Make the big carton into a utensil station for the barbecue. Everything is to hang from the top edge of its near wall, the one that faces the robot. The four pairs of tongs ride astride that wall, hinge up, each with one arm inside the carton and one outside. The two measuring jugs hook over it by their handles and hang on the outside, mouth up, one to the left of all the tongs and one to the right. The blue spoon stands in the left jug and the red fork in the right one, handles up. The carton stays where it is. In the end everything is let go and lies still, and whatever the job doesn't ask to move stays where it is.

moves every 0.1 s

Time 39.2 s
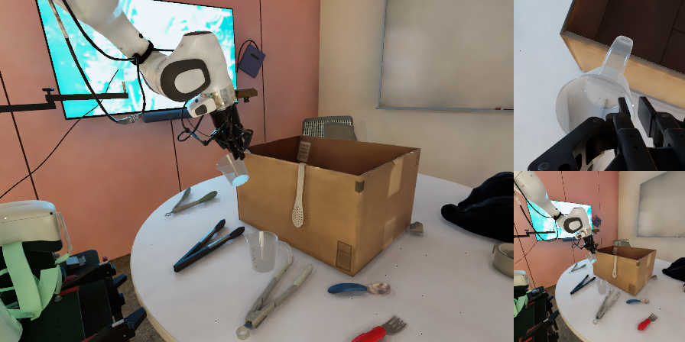C517 R484552453521592534589497454018e395442359

R502505504501498501511
R502505504
R503504503
R503503503
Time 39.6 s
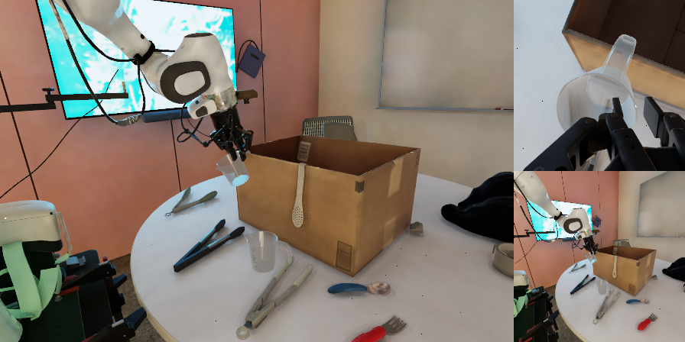C517 R483553453519592535589498455029e395442359

R504501503
R504499503
R503499502
hold
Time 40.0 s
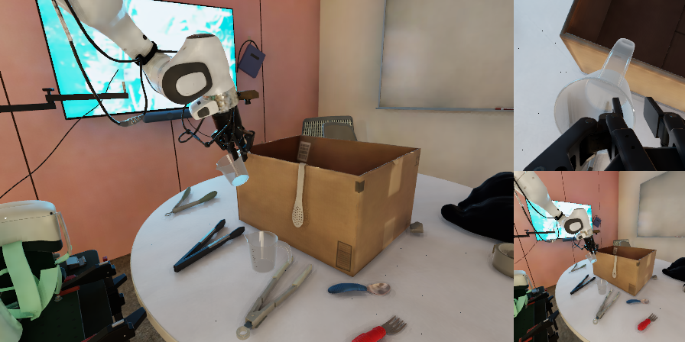C517 R485553454519592535590498456029e396442360

hold
hold
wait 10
R497488495
R495477492
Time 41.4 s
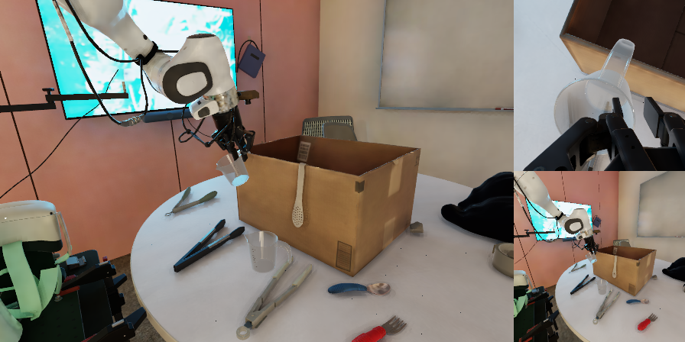C517 R484553454519592535590499456029e395442359

R493466486498497500512
R492457480497494500512
R495467472494488499508
R498480466491482498500
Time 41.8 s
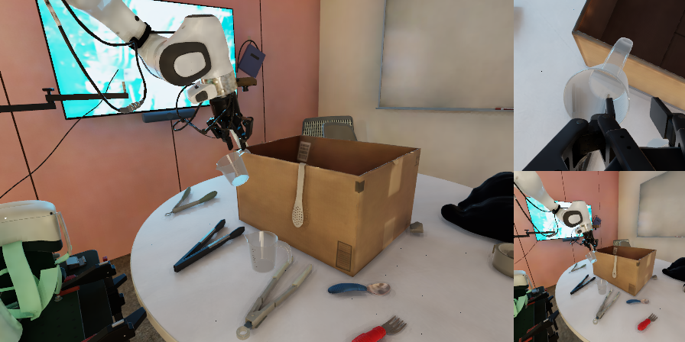C517 R482544450515593534593498463041e392440354

R501499459489478497500
R504512455488477497500
R506522454488478497500
R505527453488478496500
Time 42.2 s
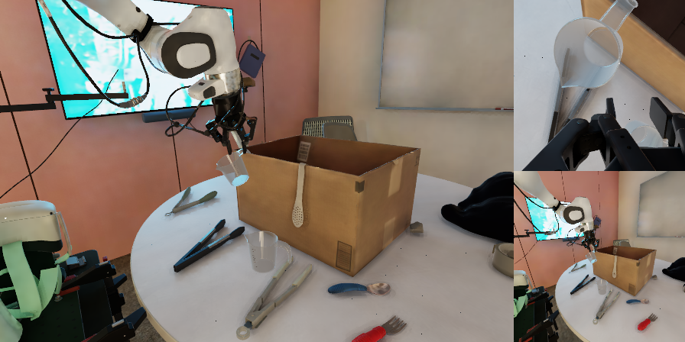C517 R483545440510595529598495482040e392439351

R504525460490482496500
R503528461490483497500
R504530461490483497500
R504530463491484497500
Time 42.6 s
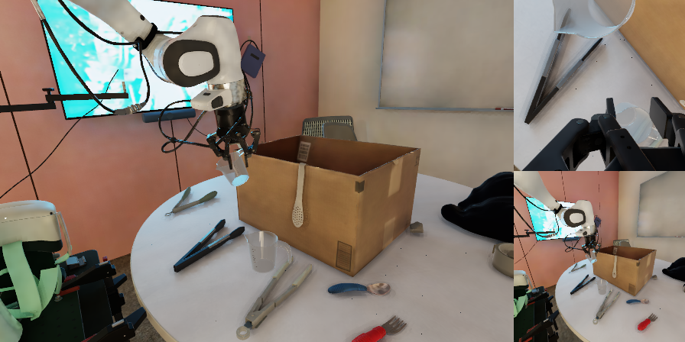C517 R485554428507597521600492503040e393440351

R505532462491483496500
R506534462491482496500
R507532464492483495500
R508535465492483495500
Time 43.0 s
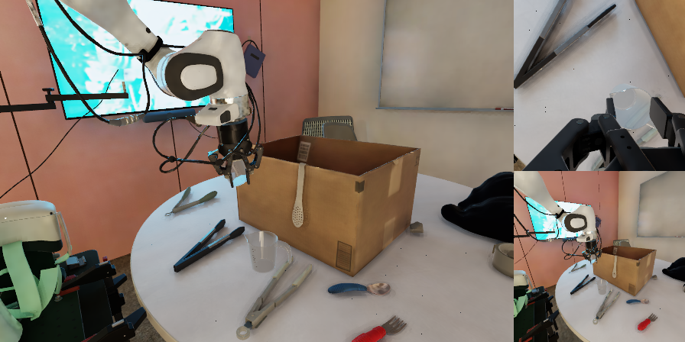C517 R486562419505599515598492519040e395440352

R508537466492482494500
R508535468493483495500
R507536471494483495500
R507534474494484495500
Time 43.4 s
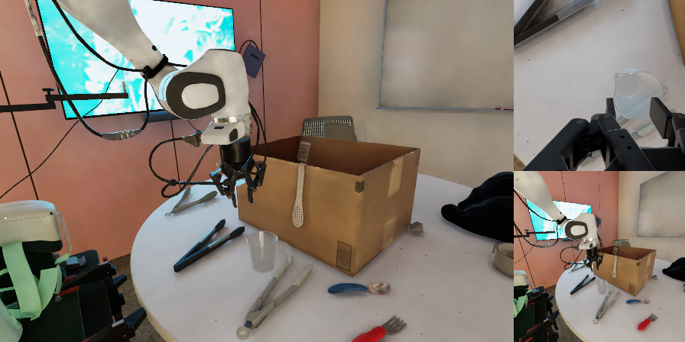C517 R487572410506599510593491535040e399442354

R507531478495485495500
R506527481495487496500
R505518487496490496500
R504515490497491496500
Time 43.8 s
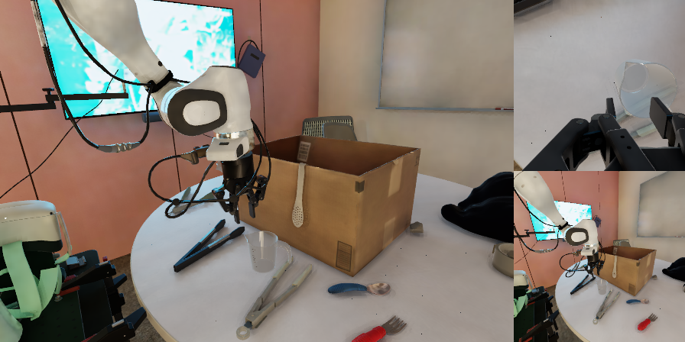C517 R488580405506600507588491546040e402444357

R504513492497492496500
R503512492498492497500
R503512493498493497500
R503512493498493497500
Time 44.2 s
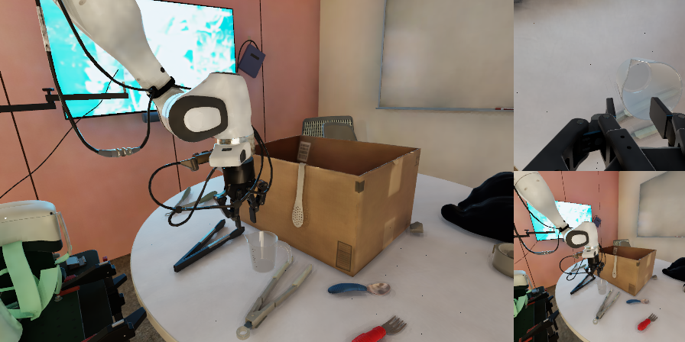C517 R489583404506600506585491552040e404445358

R503512494498494497500
R502512495498494497500
R502510496498494497500
R502507496499496497500
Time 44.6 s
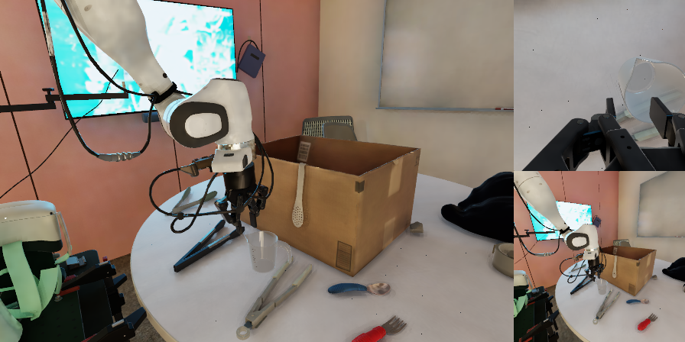C517 R489586403507600505582492556040e405446359

R502504497499497497500
R502502497499498497500
R501501497499498497500
R501501497499498497500
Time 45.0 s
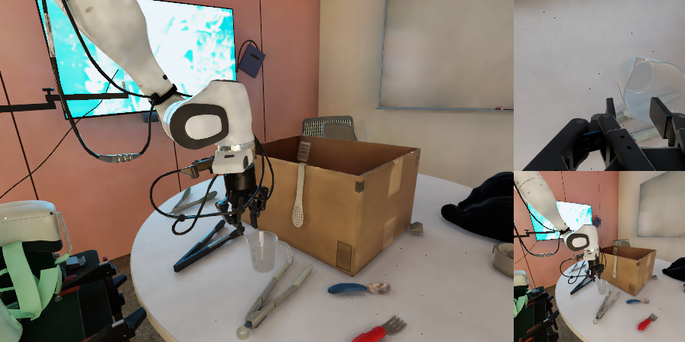C517 R490587403508600505581491558040e406446360

R500501497
R500501497
hold
hold
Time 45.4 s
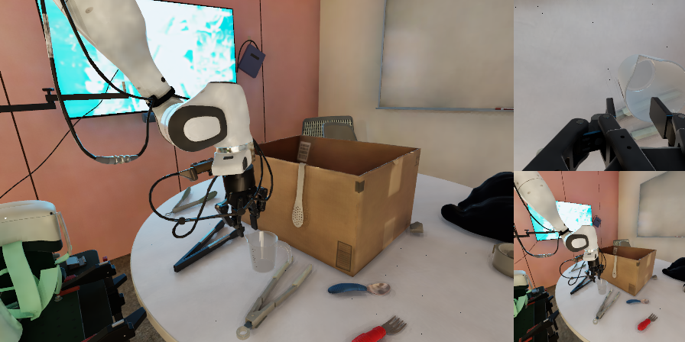C517 R490587402509599505580490559040e406446360

hold
hold
hold
R500510501501501501500
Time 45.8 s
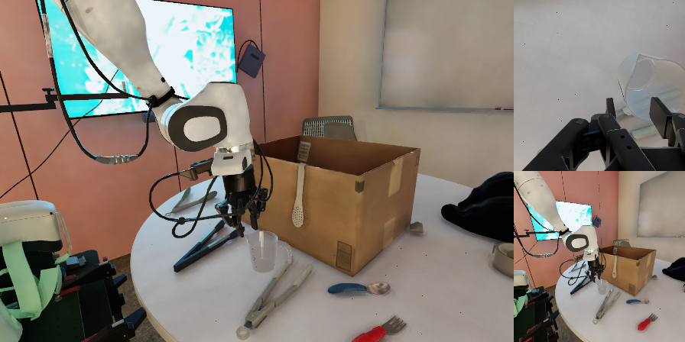C517 R490587402509599504581490558040e406446360

R500518502
R500525502
R501527504502501501500
R501525504
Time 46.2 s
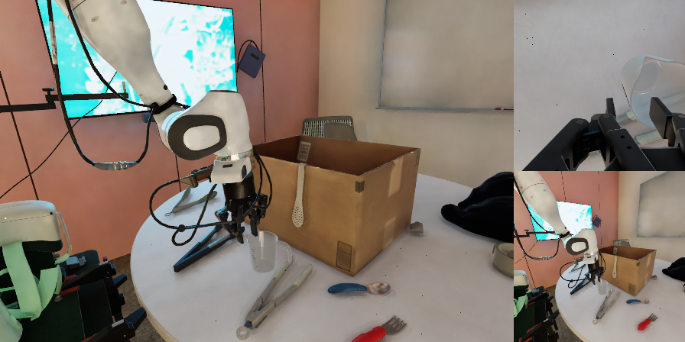C517 R490592402509599504581490557040e408447361

R502521504
R503517504
R503515505
R504513505
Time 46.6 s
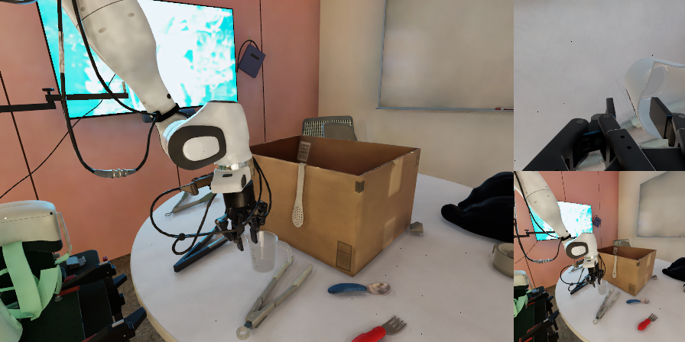C517 R489597402509599505582490557040e411450364

R504513505
R505513505
R505510505
R505508505
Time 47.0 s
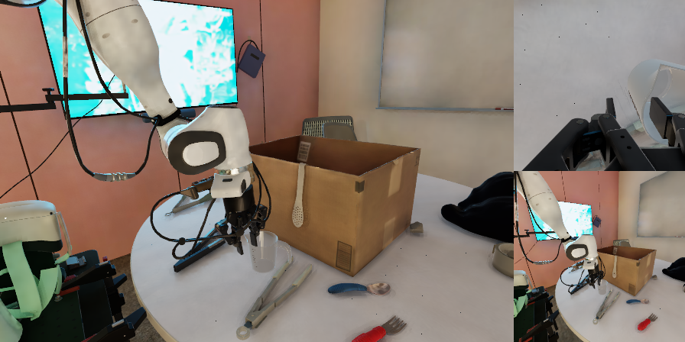C517 R489599402509599505582490557040e412451364

R505505506
R505504506
R505504506
R505504505
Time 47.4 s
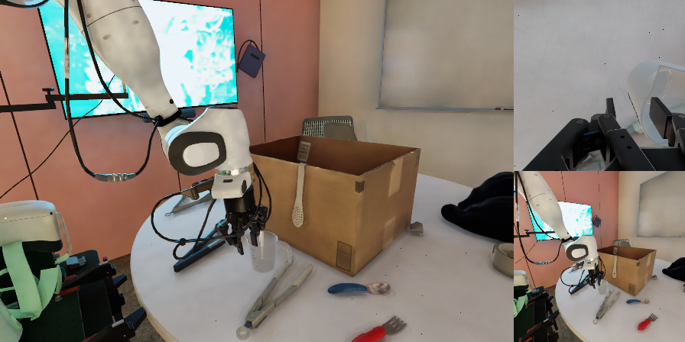C517 R489600402509599505582489557040e412451365

R504504504
R503503503
R502502502
hold
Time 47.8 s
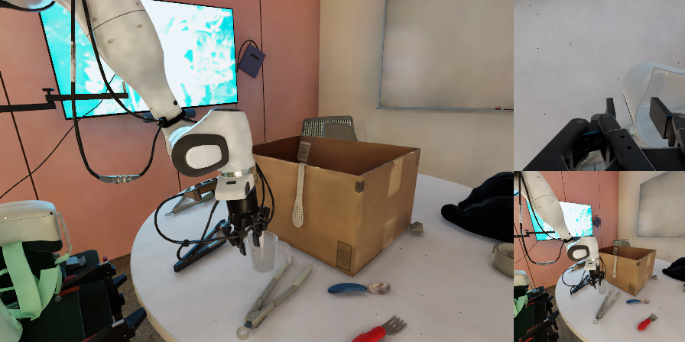C517 R491601403509599506581489557040e413452366

hold
R498499499
R498499499
R498499499
R498499499
R498499499
R498499499
R498499499
R498498499
R499498499500500501460
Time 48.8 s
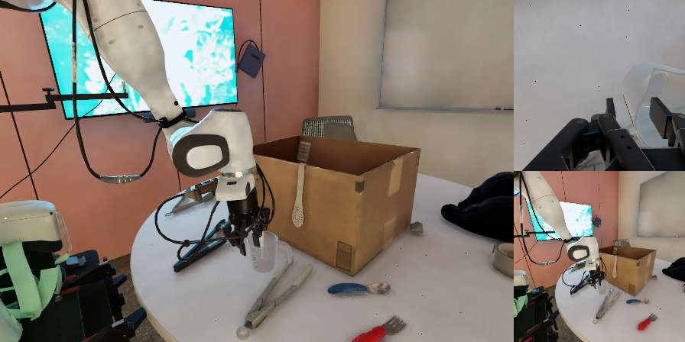C517 R491601403509599506581490557038e414452366

R499498499500500501460
R499498500500500500464
R500497501500500500474
R500498501500500500484
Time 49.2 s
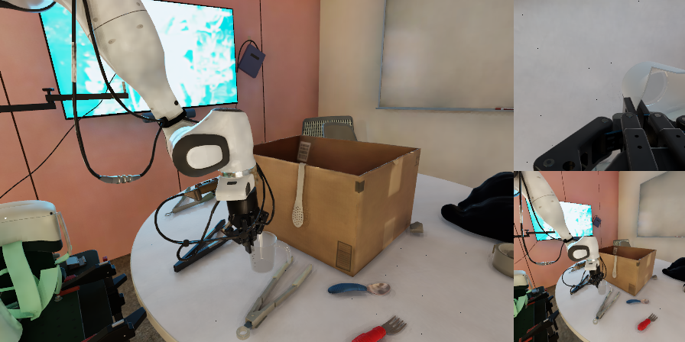C517 R490601403508600506581490557007e414452366

R500498501500500500493
R500499501500500500494
R500499501500500500494
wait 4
R501482500501498499494
R501463499502496499494
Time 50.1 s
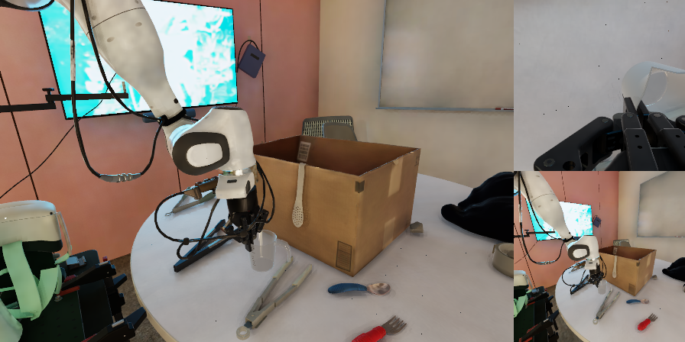C517 R491599404508599507581490558006e412451364

R505442494504490497494
R509427487505485496494
R513421477504482494494
R515421470503480493494
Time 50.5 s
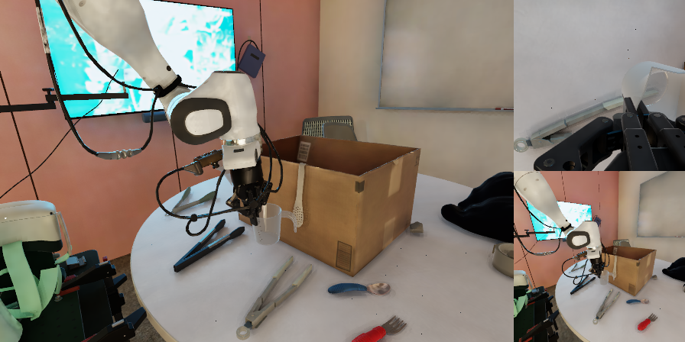C517 R495582404510599512573484566006e406445357

R517425467502479491494
R519430466500477490494
R524436466499476490494
R529440467499475489494
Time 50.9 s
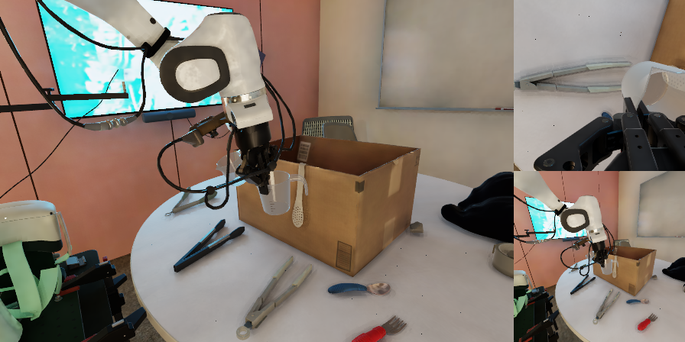C517 R502558395516597518555476580006e395439345

R537447471498474489494
R542452475498474490494
R547461481498474491494
R551468486498474492494
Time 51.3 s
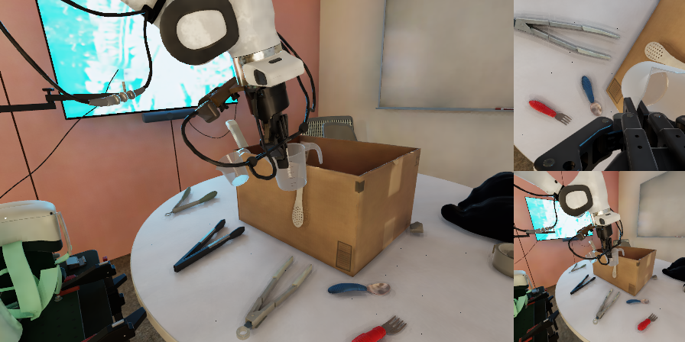C517 R513540387521595523525471592006e392438341

R551480491498475493494
R548491495497478495494
R543499497497481496494
R534505498497487498494
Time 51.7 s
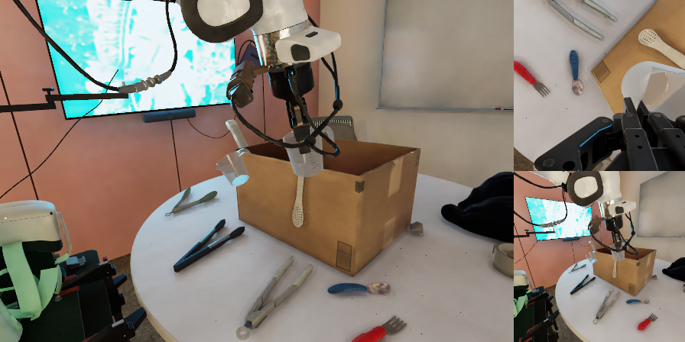C517 R523533385521594528502471596006e396439342

R531507499497488498494
R528508499497489498494
R526508498497489498494
R524508498497490498494
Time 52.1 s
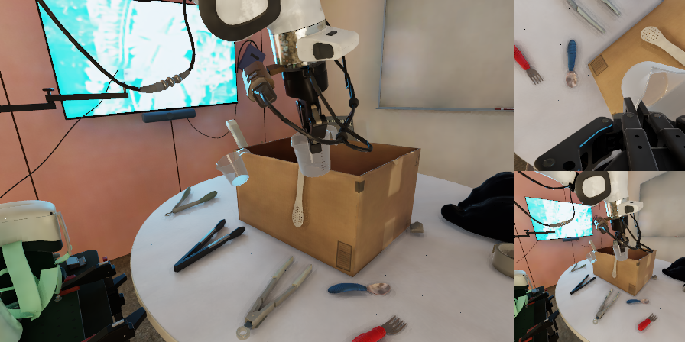C517 R528533385519594528490473596006e401441345

R522508497497492499494
R520510498497491499494
R518512498497490499494
R518514499497489499494
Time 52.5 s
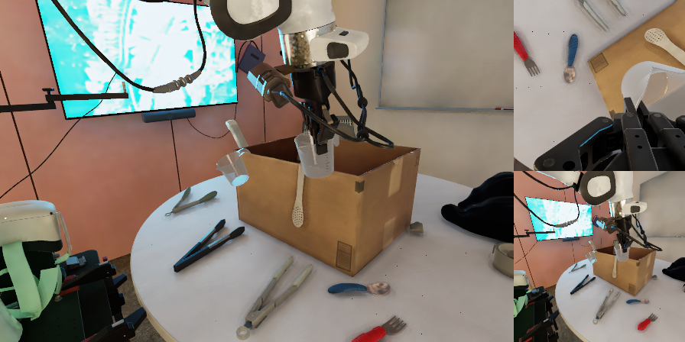C517 R530534385517594528481475595006e404442346

R516513499498493499494
R514511499498496499494
R512509499
R510507499
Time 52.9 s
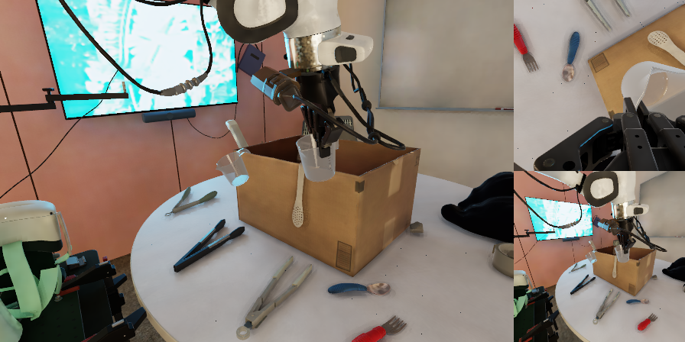C517 R532536385516595528475477594006e406443347

R510507498
R510507498
R509507498
R507505499
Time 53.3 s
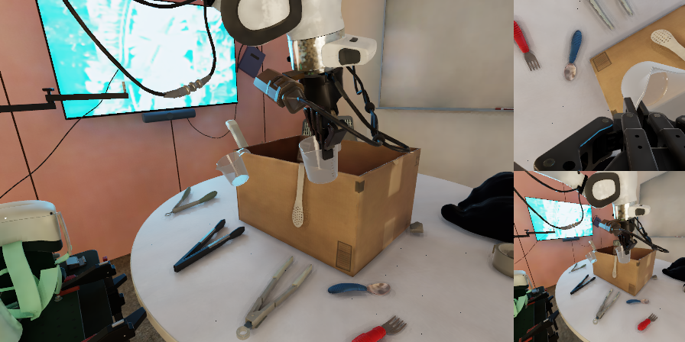C517 R533537385516595527475477594006e408444348

R504503500
R502500500
hold
R500498500
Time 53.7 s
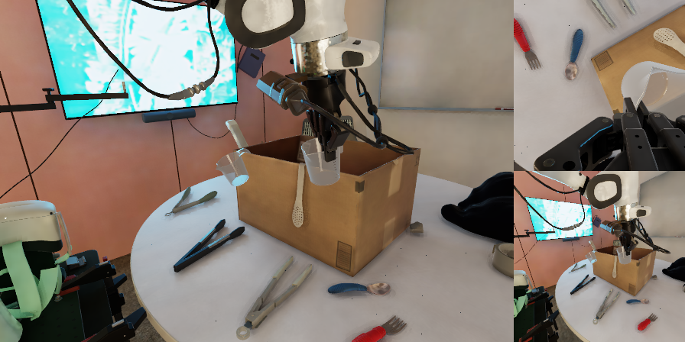C517 R534538385516595527475478594006e409444348

hold
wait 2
R500513502502502500494
R500526504503504500494
R500528503502504500494
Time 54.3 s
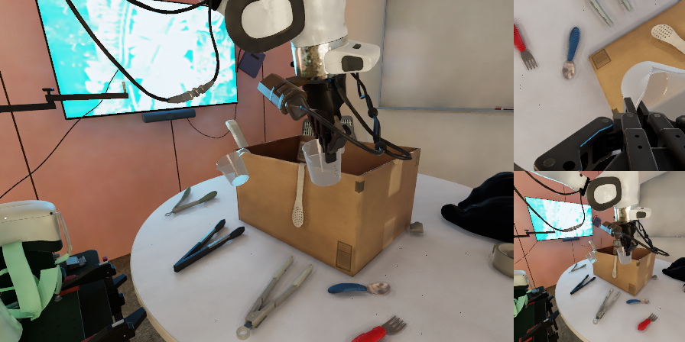C517 R535540386517594529477475594006e410445349

R500533502
R500530502
R500527501
R499524500
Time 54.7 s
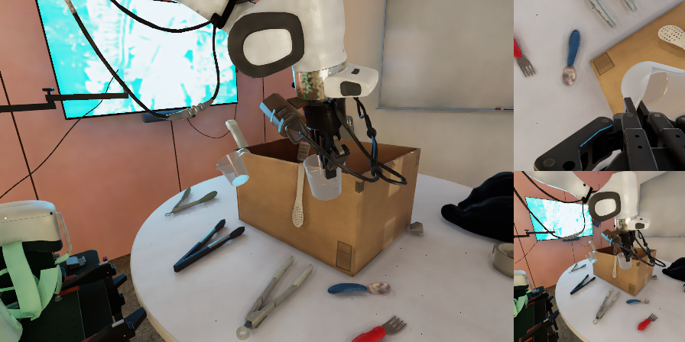C517 R536547387517594529478475594006e412446350

R499517499
R499515499
R498512500
R498512500
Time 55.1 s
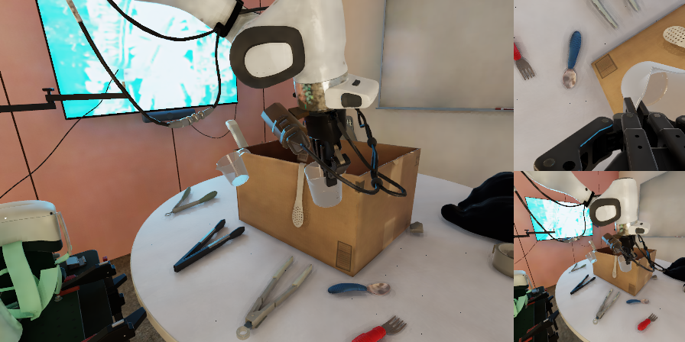C517 R536552387517594529479475594006e414448351

R498513500
R498514500
R498512500
R498510499
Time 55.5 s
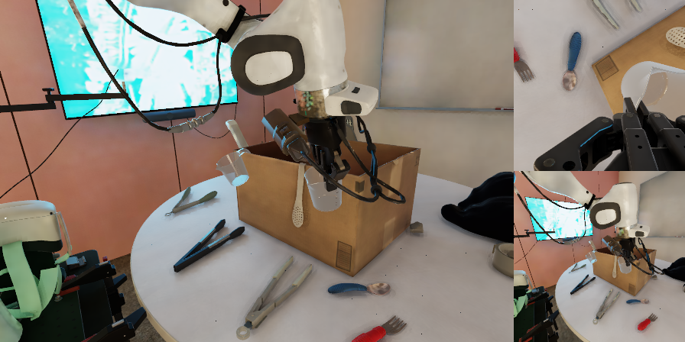C517 R536555387517594529479475594006e415448352

R498508499
R497505499500500500522
R497504499500500500522
R497503499500500500521
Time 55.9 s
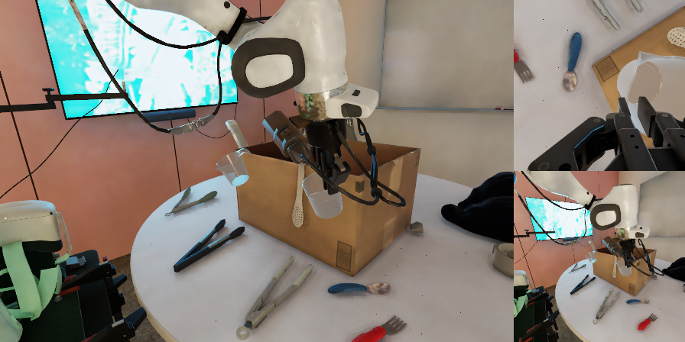C517 R536555387517594529479475594017e416449352

R497504499500500500511
R497503499
R497503499
R498501500
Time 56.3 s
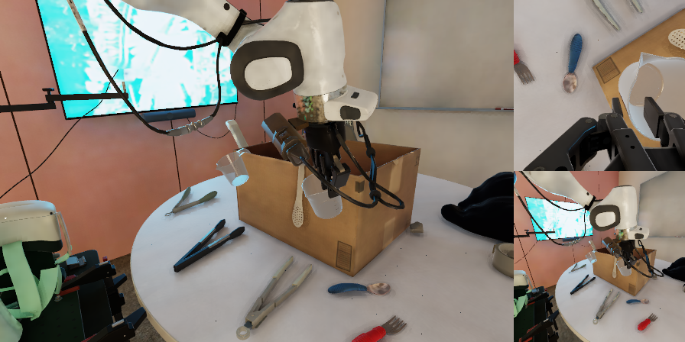C517 R536556387517594529479475594029e416449352

hold
hold
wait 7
R498487497
R496475494
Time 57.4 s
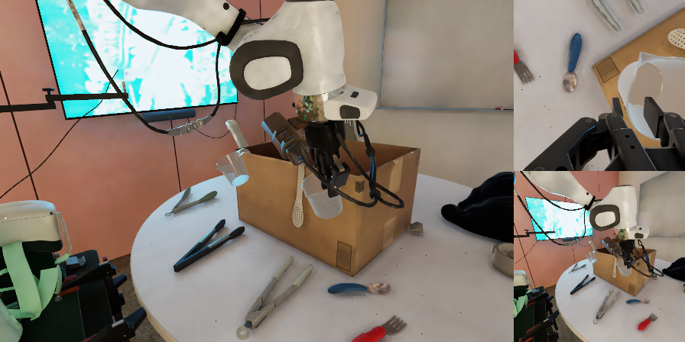C517 R536555387518594529478475594029e415448351

R491465489499495499534
R486460484497491499534
R476474478495484497530
R468491475493479496521
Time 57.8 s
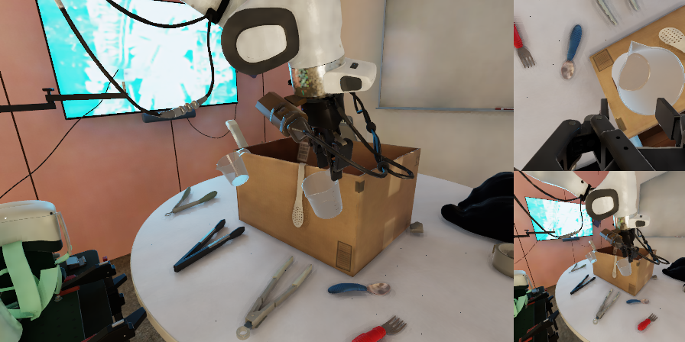C517 R534545384519593530468477592055e409445348

R460510473492477496512
R457522473492477496500
R463522476494481496500
R464524477494483495500
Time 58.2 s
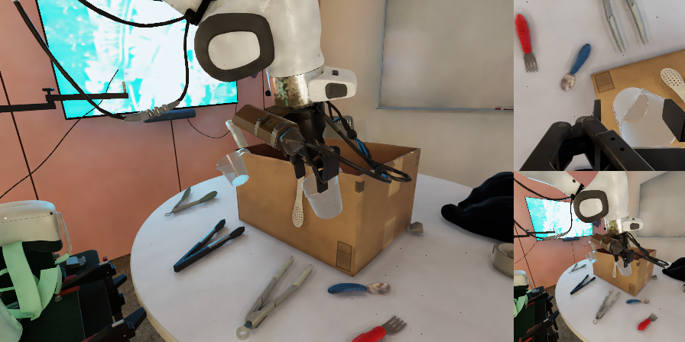C517 R523550378516594529448483584063e403442344

R464525478495483495500
R462526479496483495500
R471519485497487497500
R472520486498488497500
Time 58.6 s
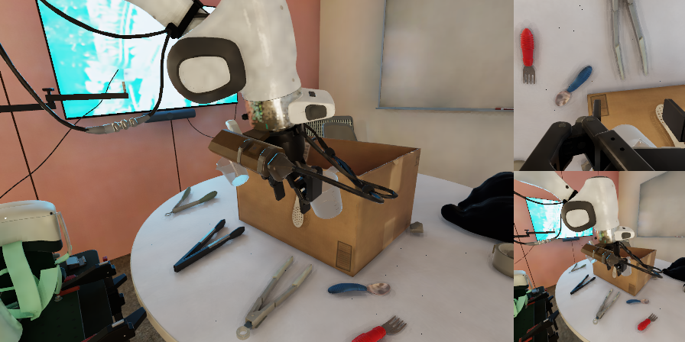C517 R515557373515595528436488576063e400440342

R473522486498488497500
R470527485498487496500
R475523487498490497500
R476525487498491498500
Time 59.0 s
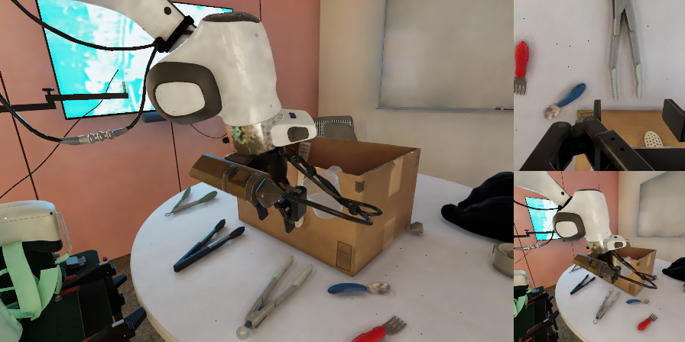C517 R505566368514595527426492567063e398439341

R477527488497492498500
R475532487497491498500
R480526490498493498500
R482530490497493499500
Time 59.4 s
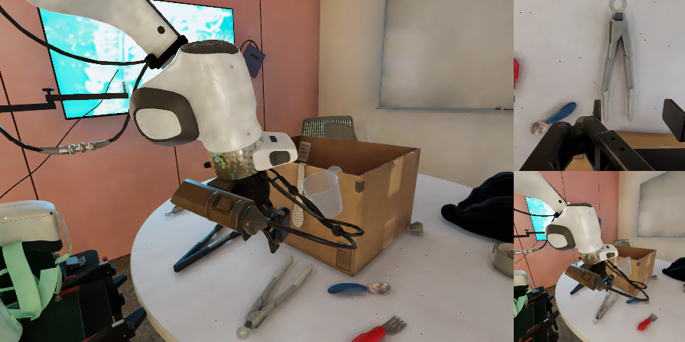C517 R498574365513596526421494561063e398439341

R485533490497494499500
R486536490496494499500
R489535490496495499500
R493532492496495499500
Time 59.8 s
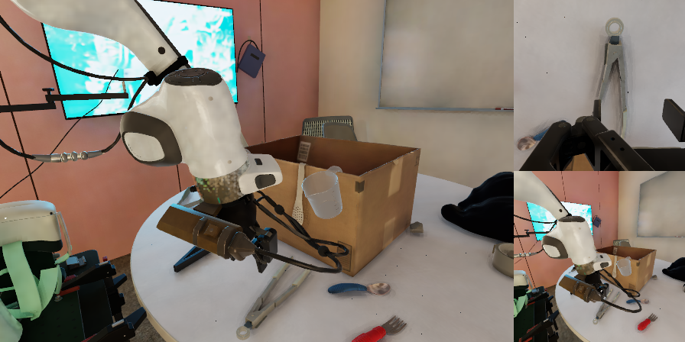C517 R492584363513596525418496556063e400440343

R497528494496496500500
R500523495496497500500
R502520496497497500500
R503516497498498499500
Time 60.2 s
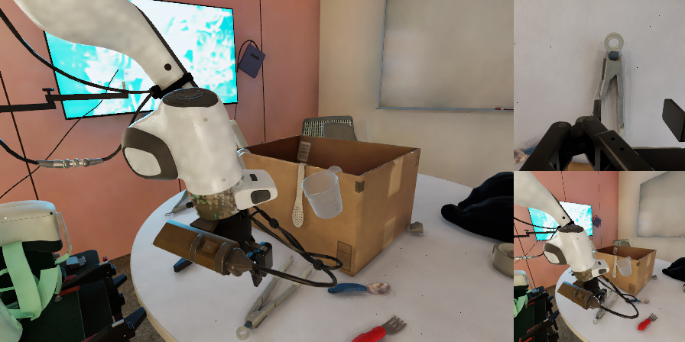C517 R490589362512597522416498554063e404442345

R504514497498498499500
R504513497
R504513498498498500500
R504513498
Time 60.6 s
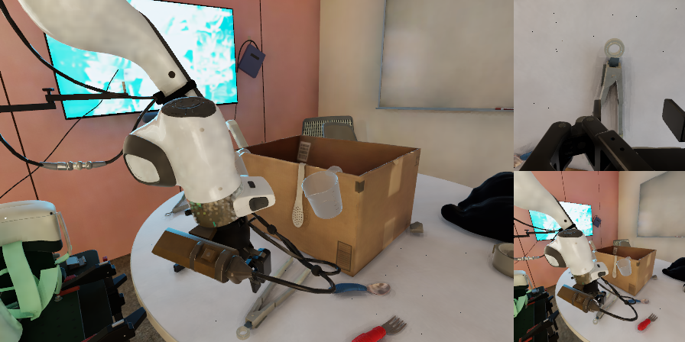C517 R489593361512597521415499552063e406443346

R505511498
R506508499
R507506499
R508504499
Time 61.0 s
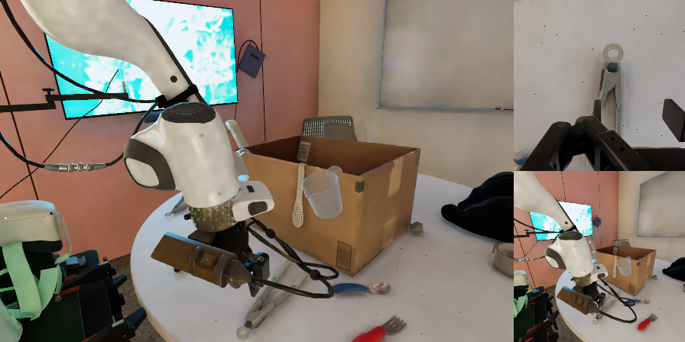C517 R488594361511597521414499552063e407443347

R508503500
R508503500
R508503500
R507503500
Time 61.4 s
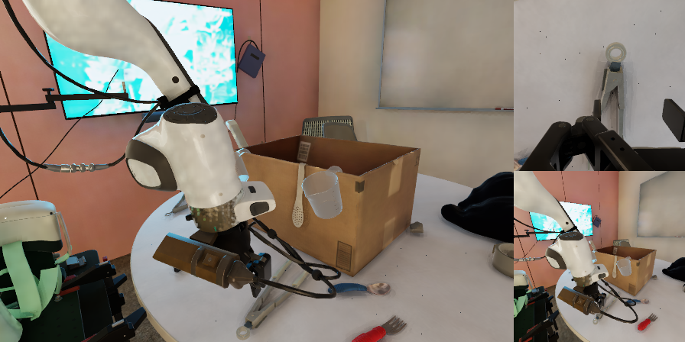C517 R489595361512597521414499552063e408444347

R505502500
R502501500
hold
hold
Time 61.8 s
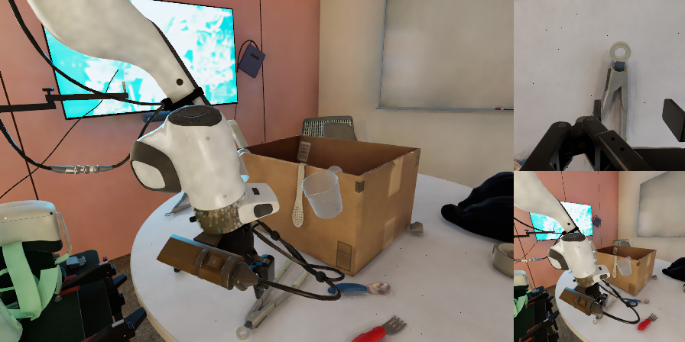C517 R490595361511597520414499552063e410445348

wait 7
R501513501
R503526501
R504529500
R506535499
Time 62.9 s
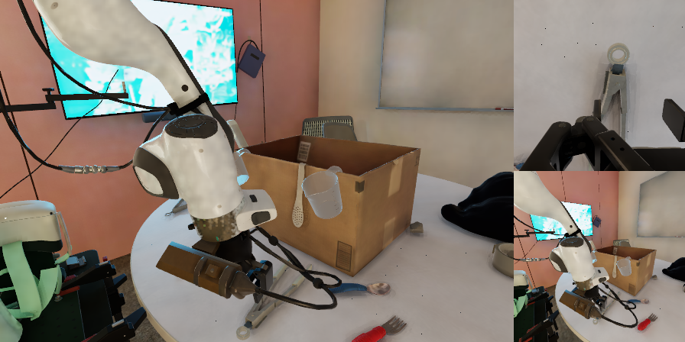C517 R489598361512597522415499552063e412446348

R507535500
R508533501
R507529501
R507521500
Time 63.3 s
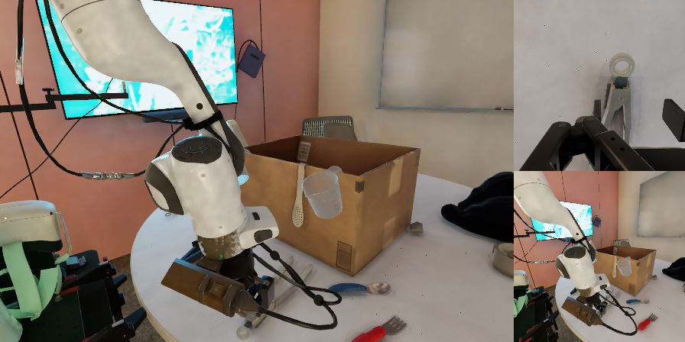C517 R490607362511597521414499552063e419451350

R507517500
R506515500
R506514500
R505515500
